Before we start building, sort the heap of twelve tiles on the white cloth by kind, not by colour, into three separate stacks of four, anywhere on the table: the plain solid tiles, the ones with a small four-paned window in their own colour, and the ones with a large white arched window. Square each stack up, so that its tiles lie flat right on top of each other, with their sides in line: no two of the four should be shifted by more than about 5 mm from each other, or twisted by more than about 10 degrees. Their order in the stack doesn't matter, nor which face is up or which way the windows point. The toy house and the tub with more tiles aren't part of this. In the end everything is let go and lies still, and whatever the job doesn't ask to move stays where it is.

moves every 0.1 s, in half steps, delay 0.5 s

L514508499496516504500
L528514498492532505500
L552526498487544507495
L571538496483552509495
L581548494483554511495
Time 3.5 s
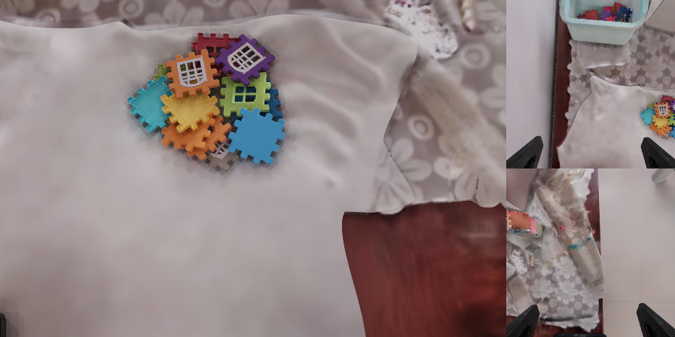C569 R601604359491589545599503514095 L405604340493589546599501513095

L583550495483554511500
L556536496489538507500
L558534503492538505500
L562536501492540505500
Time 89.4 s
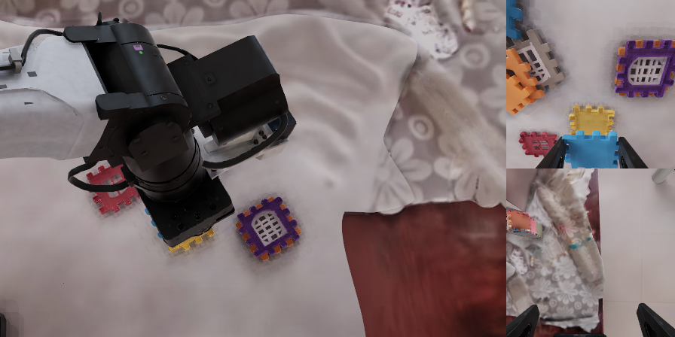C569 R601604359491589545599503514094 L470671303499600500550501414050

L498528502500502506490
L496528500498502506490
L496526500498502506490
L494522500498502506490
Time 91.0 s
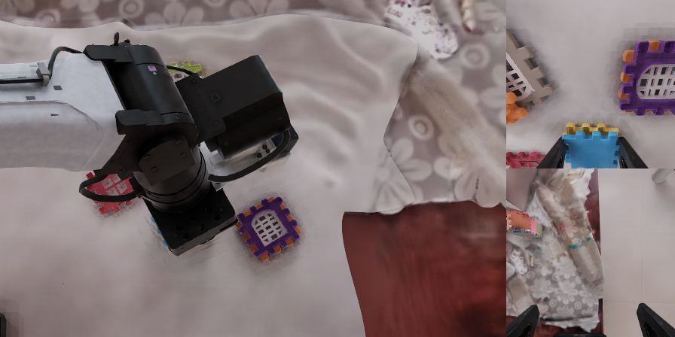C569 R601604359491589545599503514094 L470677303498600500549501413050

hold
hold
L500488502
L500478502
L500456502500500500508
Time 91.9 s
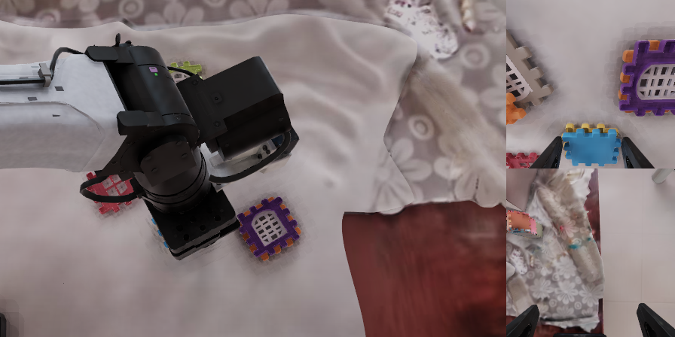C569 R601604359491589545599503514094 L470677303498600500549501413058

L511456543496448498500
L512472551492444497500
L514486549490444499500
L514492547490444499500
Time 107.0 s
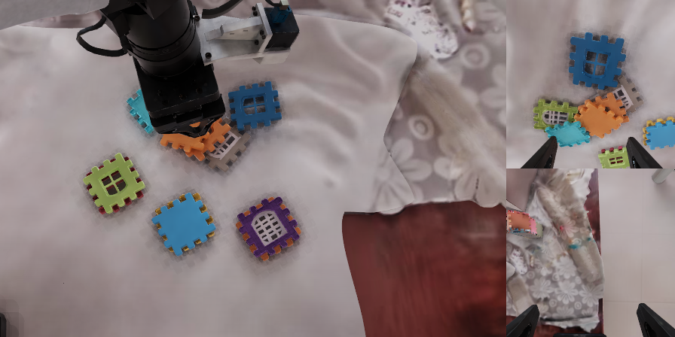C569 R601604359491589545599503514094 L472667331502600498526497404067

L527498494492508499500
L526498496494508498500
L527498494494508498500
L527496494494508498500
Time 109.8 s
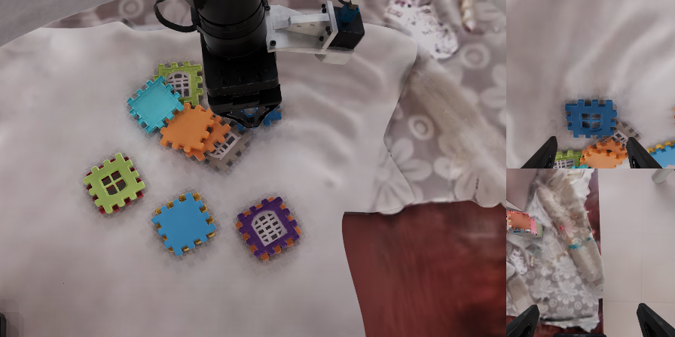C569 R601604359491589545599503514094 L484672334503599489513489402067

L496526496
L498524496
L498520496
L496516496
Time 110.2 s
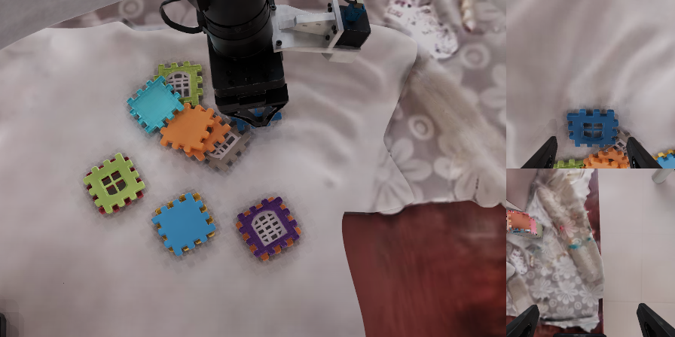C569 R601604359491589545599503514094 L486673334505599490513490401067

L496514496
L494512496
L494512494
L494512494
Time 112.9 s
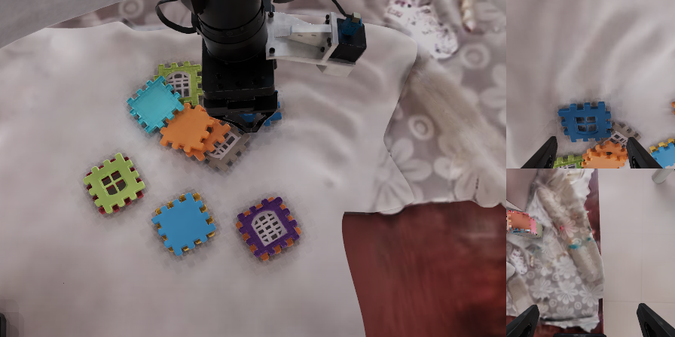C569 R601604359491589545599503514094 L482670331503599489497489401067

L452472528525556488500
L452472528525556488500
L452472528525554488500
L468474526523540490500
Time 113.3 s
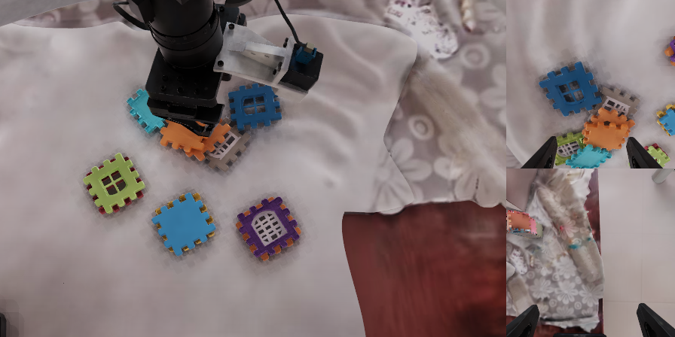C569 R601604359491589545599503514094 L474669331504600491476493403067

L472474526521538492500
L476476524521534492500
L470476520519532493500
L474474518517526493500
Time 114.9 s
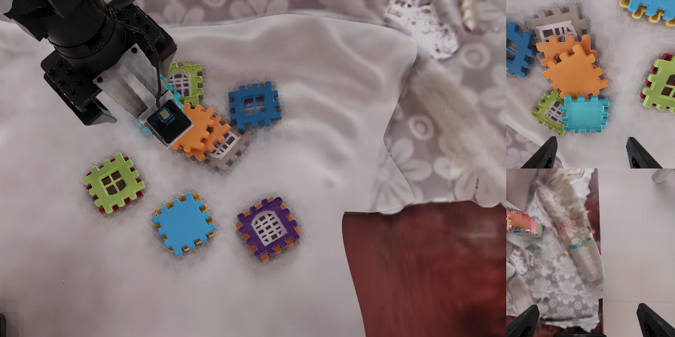C569 R601604359491589545599503514094 L456669333511599502425510435067

L500488502
hold
hold
hold
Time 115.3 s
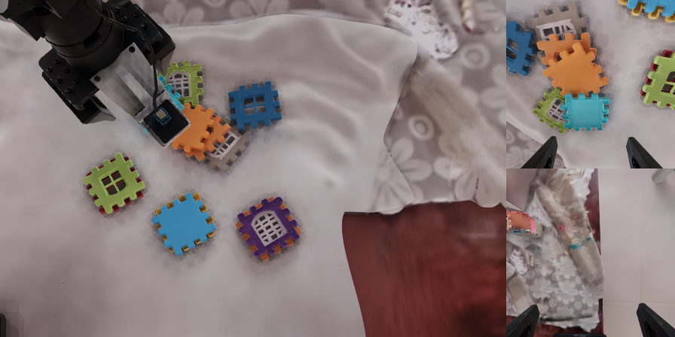C569 R601604359491589545599503514094 L455668334512599504425512435067

L508514495500500498500
L517524491
L521534490
L522532496500498496500
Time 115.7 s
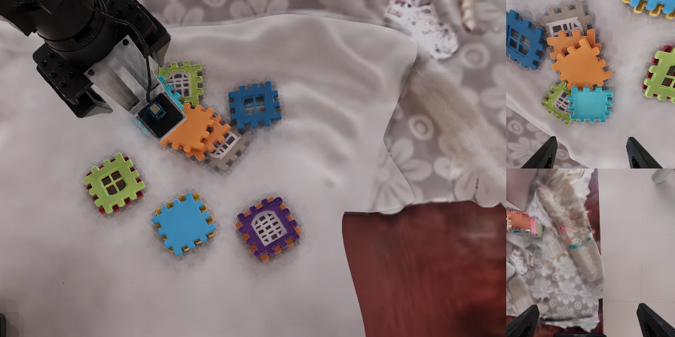C569 R601604359491589545599503514094 L455666335514599506425514435067

L524534498
L518530499
L516532497
L512534497
L512536495
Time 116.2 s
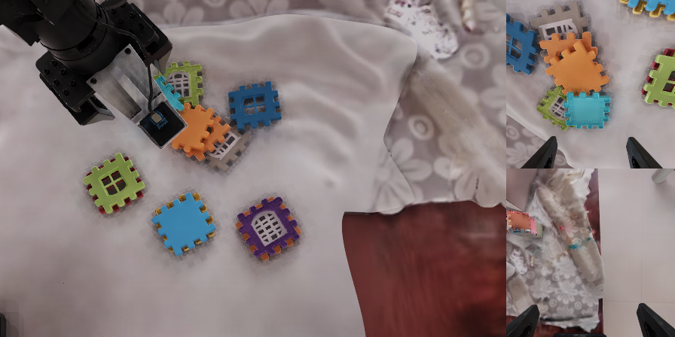C569 R601604359491589545599503514094 L456669333514599506425515436067

L510532495
L510530495
L510528497
L510526495
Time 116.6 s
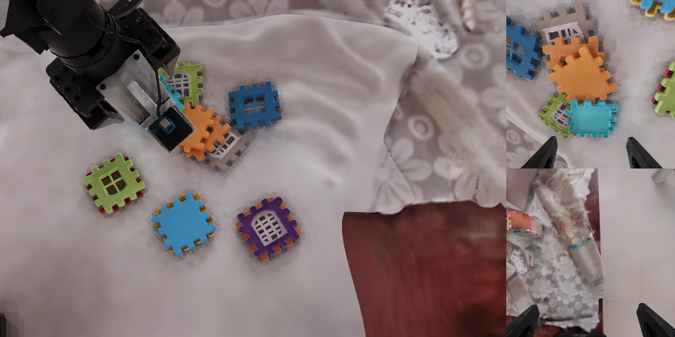C569 R601604359491589545599503514094 L457671334516598507425517436067

L508522495
L509520493
L507518493
L507518493
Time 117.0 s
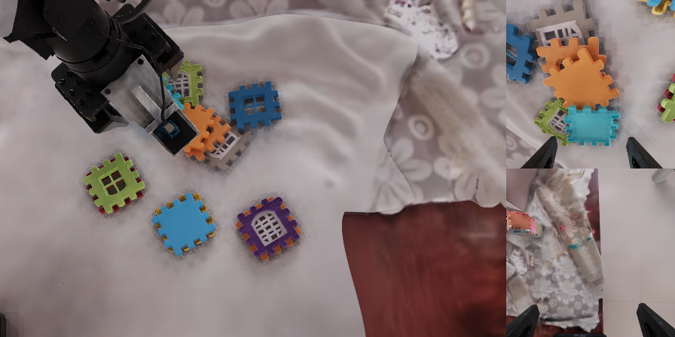C569 R601604359491589545599503514094 L458673334516598508425517436067

L505516492
L504510496
L502504498
hold
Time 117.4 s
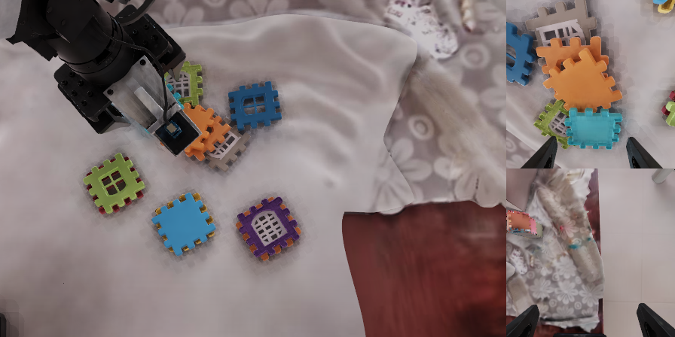C569 R601604359491589545599503514094 L458674334516598507425517436067

hold
hold
L500500500500500500474
L500500500500502498474
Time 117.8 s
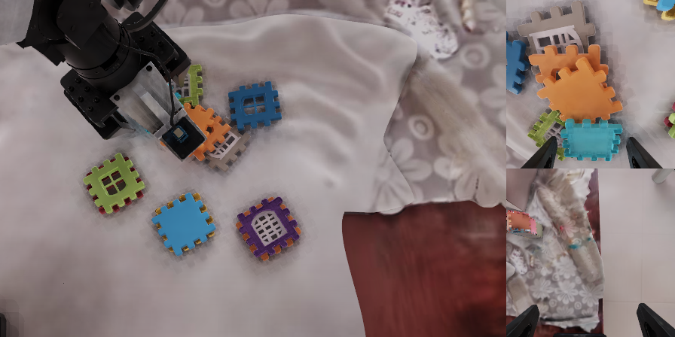C569 R601604359491589545599503514094 L459676333515599506426515435067

L500500500500502498487
L500500500500500500492
L498500500500500500492
L498500500500500500492
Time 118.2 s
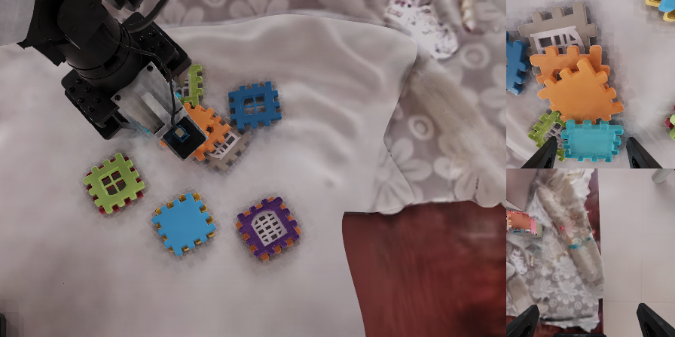C569 R601604359491589545599503514094 L459676333515599506426515435055

L498490500
L496480498
L496458498
L496434500
L500428496502486500490
L508430497502472498490
L509448483500458500490
L508462473498450504490
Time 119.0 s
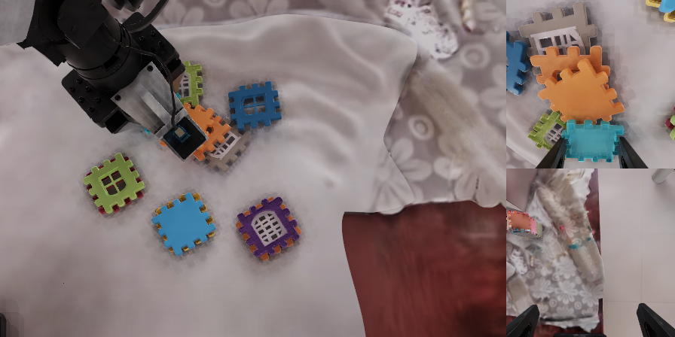C569 R601604359491589545599503514094 L459676333515599505426515434050

L508468471500446506490
L506470472502442506490
L502474474502440506490
L498478474502440506490
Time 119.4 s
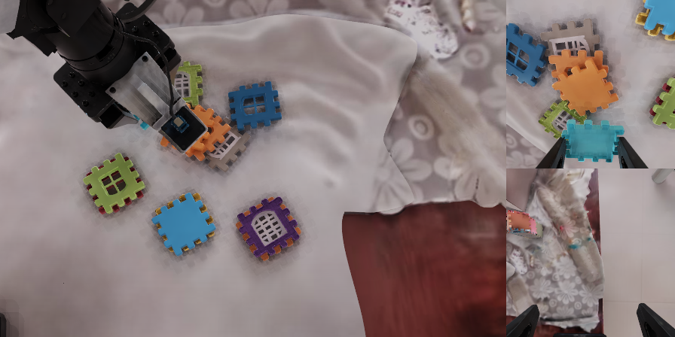C569 R601604359491589545599503514094 L460670331515599504432514428050

L498482472499440508490
L498484470499440508490
L500484470502440506490
L500486472502440506490
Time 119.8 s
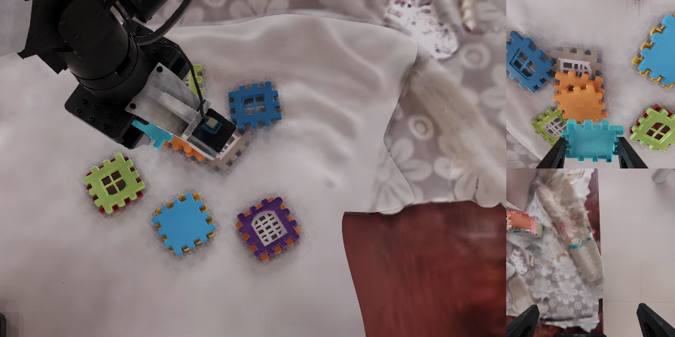C569 R601604359491589545599503514094 L462668325512599504450509414050

L498486472502440506490
L500484472502438506490
L500484472502440506490
L500486472501440508490
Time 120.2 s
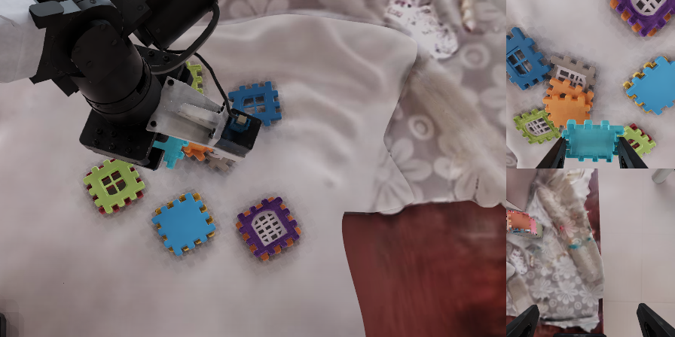C569 R601604359491589545599503514094 L464668319508600503473505404050

L500488472501440508490
L500488474503440508490
L499488486504454506490
L499488490504458504490
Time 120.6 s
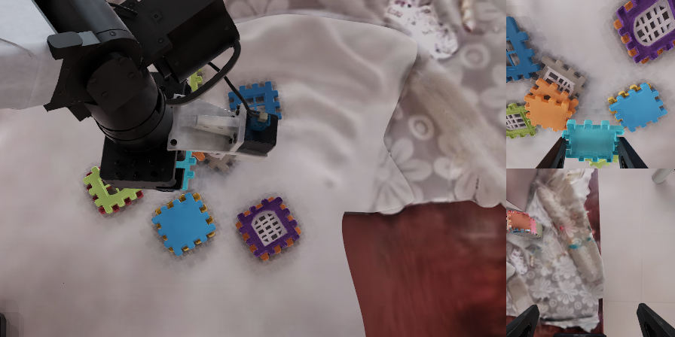C569 R601604359491589545599503514094 L466669313504600501499502400050

L499490492504462504490
L501490490504466504490
L501490492506472504490
L498490494506476504490
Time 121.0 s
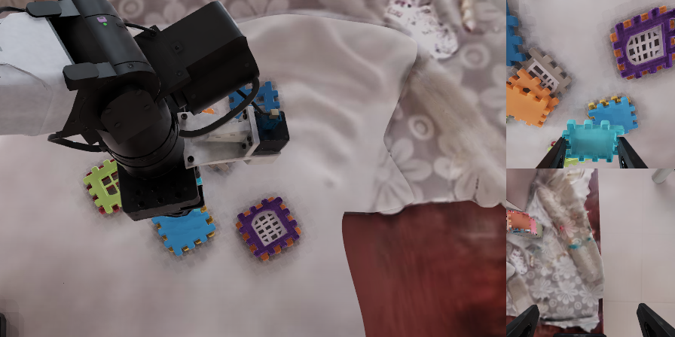C569 R601604359491589545599503514094 L467669307502600500524499403050

L498492494506478504490
L498492494504478506490
L498492494504480506490
L498492500506486504490
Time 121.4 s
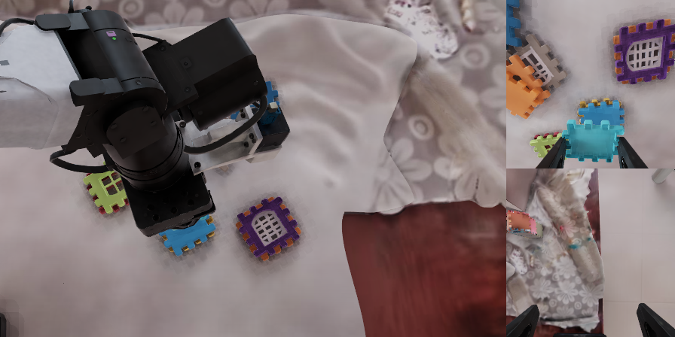C569 R601604359491589545599503514094 L468669304501600499538499408050

L498492504506492504490
L497492508506494502490
L497492508506496502490
L497492508506498502490
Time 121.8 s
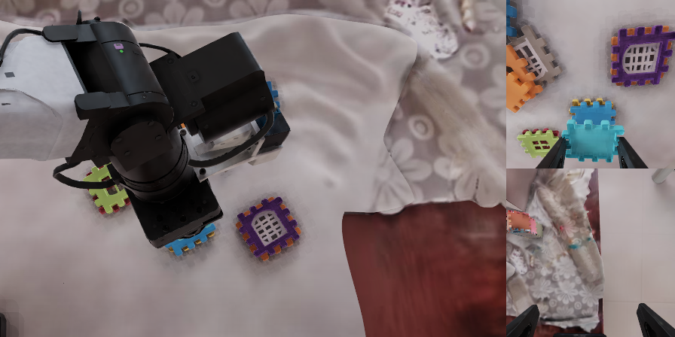C569 R601604359491589545599503514094 L468669302500600498547499412050

L497492508506498502490
L497492508
L499492508
L501492508
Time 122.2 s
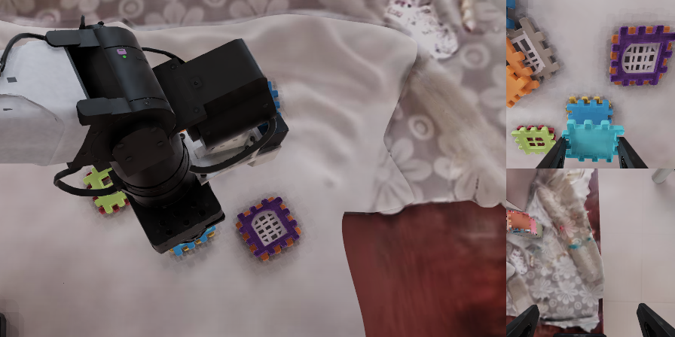C569 R601604359491589545599503514094 L468669301500600498549499413050

L504492506
L504494504
L504496502
L502498502
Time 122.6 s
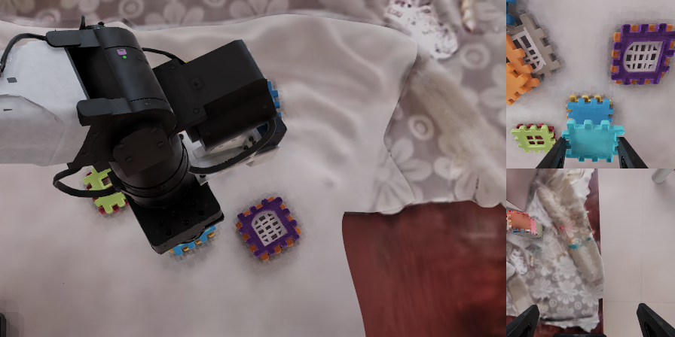C569 R601604359491589545599503514094 L467669301498600499550500413050

hold
hold
hold
hold
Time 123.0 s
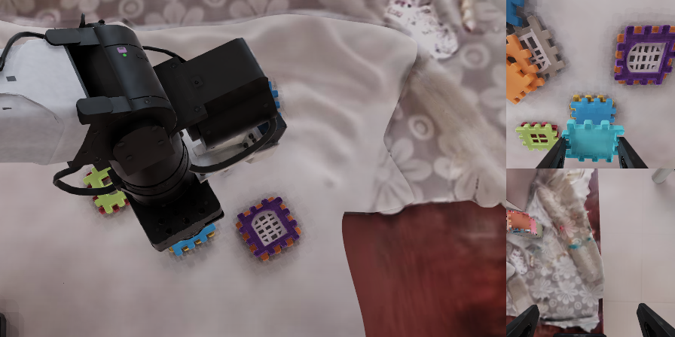C569 R601604359491589545599503514094 L467668302498600500550501414050

hold
L502506500
L502514502502502498490
L500524500
L496530500
L492534497502502502490
L492534497
L492534497
L492534495
L490536495
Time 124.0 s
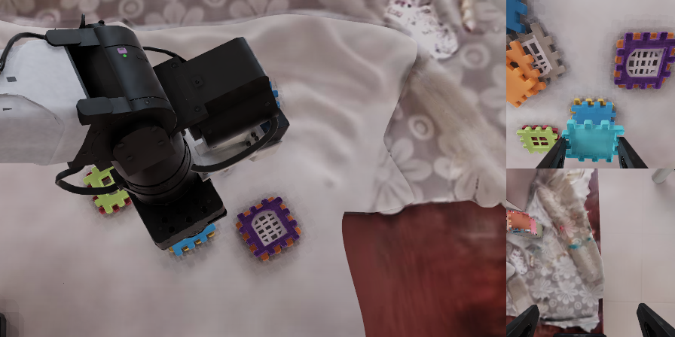C569 R601604359491589545599503514094 L468669303500600501550501414050

L490536495498502506490
L489534493498502506490
L487530493498502506490
L487528493498502506490
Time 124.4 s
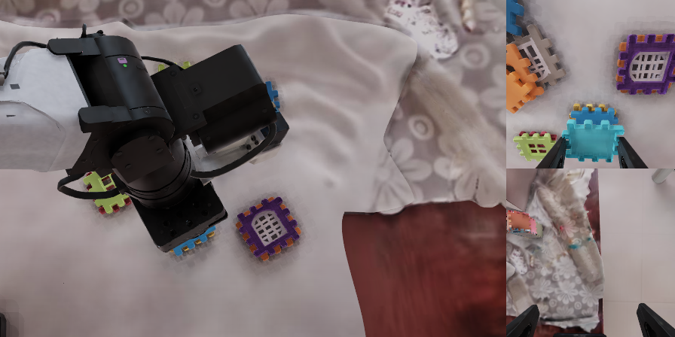C569 R601604359491589545599503514094 L469671303501600503550502413050

L489524493498502506490
L489524493498502506490
L487524493497502508490
L489520493497502508490
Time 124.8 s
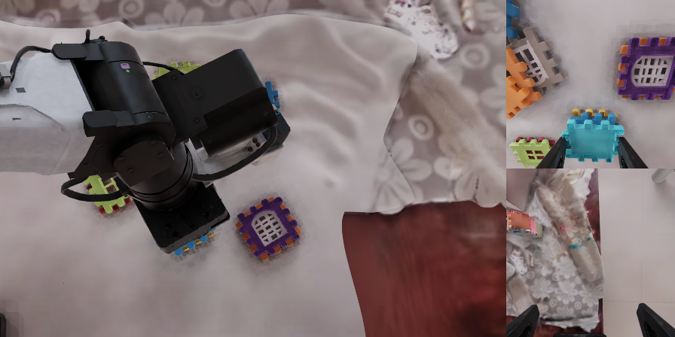C569 R601604359491589545599503514094 L469672303502600503550502413050

L492512495
L496504498
hold
hold
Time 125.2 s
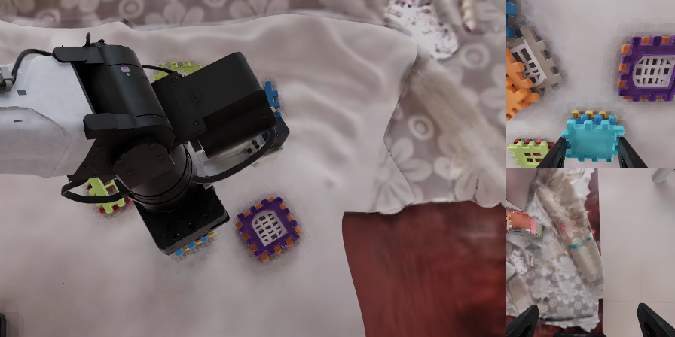C569 R601604359491589545599503514094 L468674303501600503550502413050

hold
hold
L500500500500500500514
L500500500500500500509
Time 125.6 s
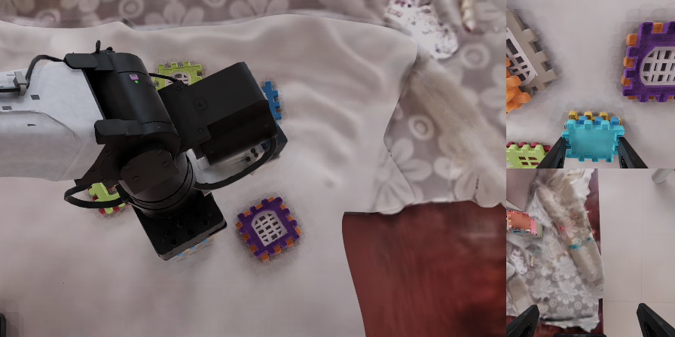C569 R601604359491589545599503514094 L467675302499600502550502413050

L500498500500500500505
hold
L500488500
L500478500
L502456500500500498507
L504434502500500498507
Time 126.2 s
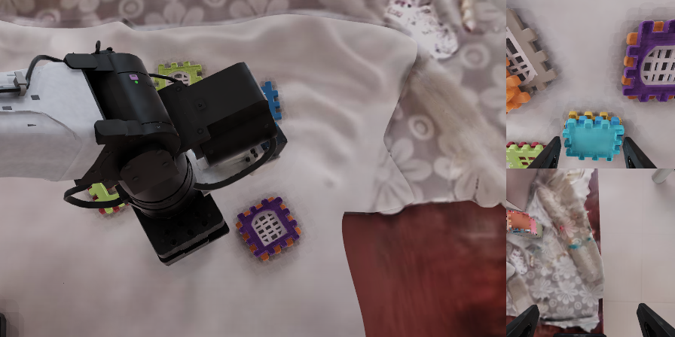C569 R601604359491589545599503514094 L467675302498600502549503413059

L507428513499486492500
L506432523497470490500
L497452532493458489500
L493466544489448489500
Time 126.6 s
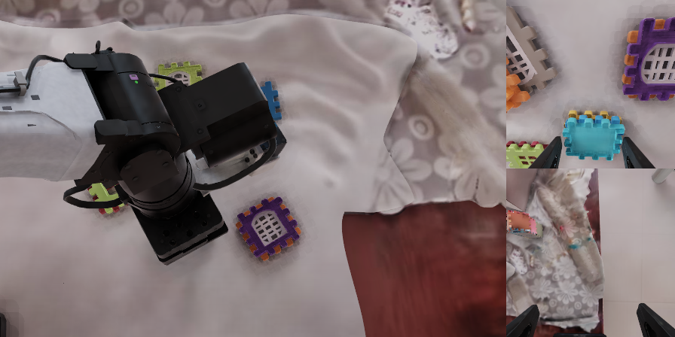C569 R601604359491589545599503514094 L466675302497600501549503413062

L494476548489446487500
L500480548489446487500
L502486546487446487500
L504490546487446487500
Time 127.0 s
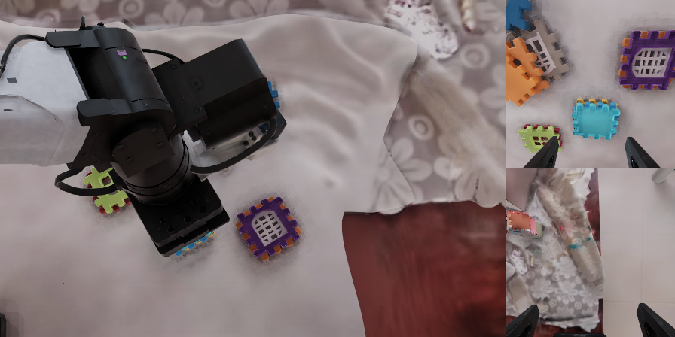C569 R601604359491589545599503514094 L467668305499600502556502417065

L505492533489460489500
L508492531491464489500
L510490529491466489500
L509492533491466489500
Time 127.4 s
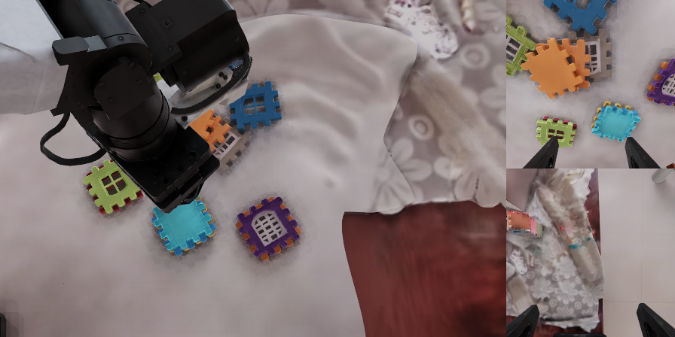C569 R601604359491589545599503514094 L464666313503600498575497434065

L508492527493472491500
L508492523495476492500
L510490521495480492500
L510490525497480492500
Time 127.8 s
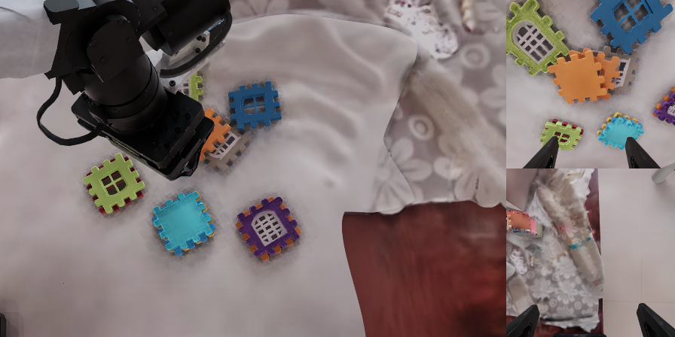C569 R601604359491589545599503514094 L463667317506600494585492448065

L510490529497480492500
L508490527497482492500
L510490521497486492500
L511490515497488492500
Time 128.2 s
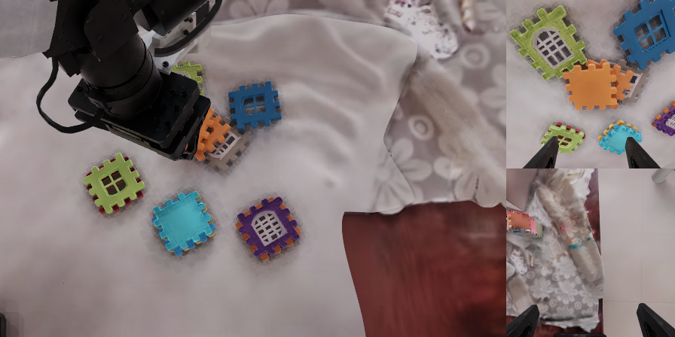C569 R601604359491589545599503514094 L462667320508599493590490458065

L511490511499492492500
L511490511498492494500
L511490511498492494500
L511490511498492494500
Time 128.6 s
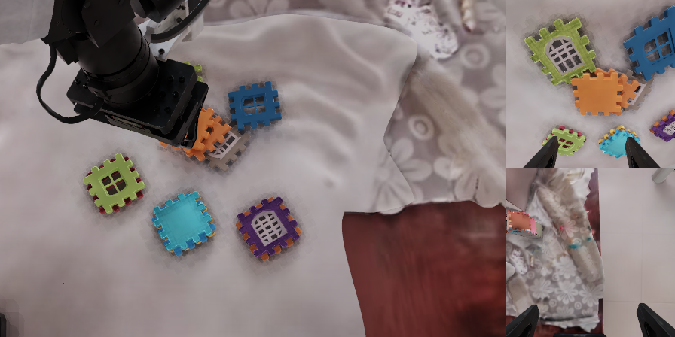C569 R601604359491589545599503514094 L462667323509599492592489463065

L507492509498494494500
L504496504
hold
hold
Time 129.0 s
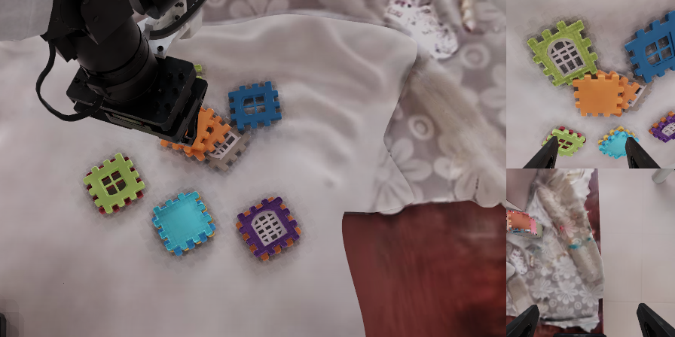C569 R601604359491589545599503514094 L462667323510599492593488464065

hold
hold
hold
L507512511
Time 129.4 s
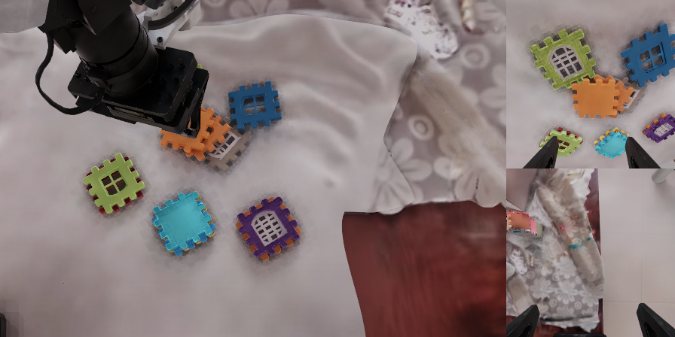C569 R601604359491589545599503514094 L463666324512599491593486467065

L513522519500500498500
L511522517
L509524513
L509520509500500496500
L509524509
